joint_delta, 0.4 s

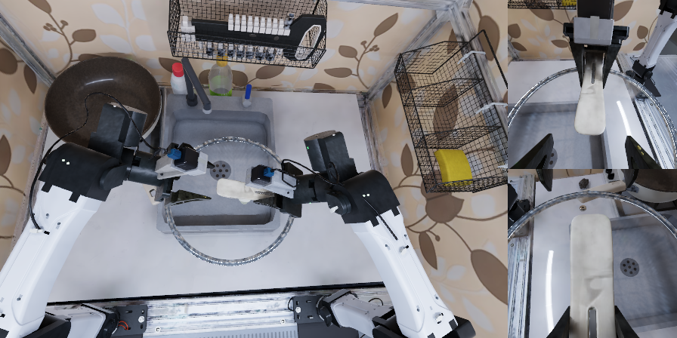R joints 22 89 96 -70 -38 -50, 280 -79 294, 9 70 -70, 99 -14 -1, 35. L joints -21 98 104 -66 62 56, 295 37 339, -10 -90 -42, -100 10 2, 66. Camera 143 9 862, 32 -13 -94, -4 -99 12

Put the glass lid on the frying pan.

R499497499499502501465 L497500496507494496501
